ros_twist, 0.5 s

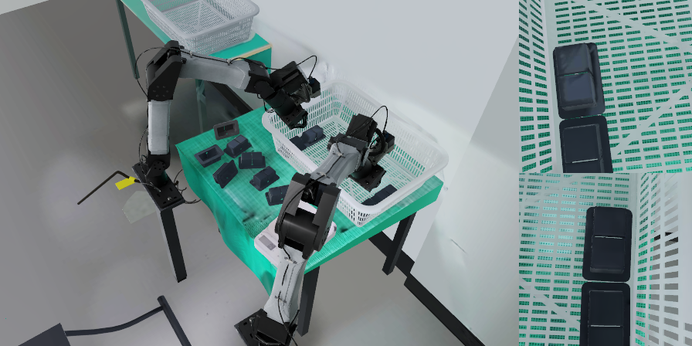R 447 -110 161, 57 3 -82, 12 -99 4, 50. L 428 183 162, 58 0 -82, -6 -100 -5, 51. Camera -263 -656 1124, 37 56 -74, 84 -55 0

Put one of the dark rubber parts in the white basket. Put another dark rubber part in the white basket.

right_twist: {linear: {x: -0.100, y: -0.006, z: 0.043}, angular: {x: 0.02, y: -0.08, z: 0.06}}
right_gripper: {position: 0.051}
left_twist: {linear: {x: -0.104, y: -0.040, z: 0.024}, angular: {x: -0.04, y: -0.05, z: -0.13}}
left_gripper: {position: 0.051}
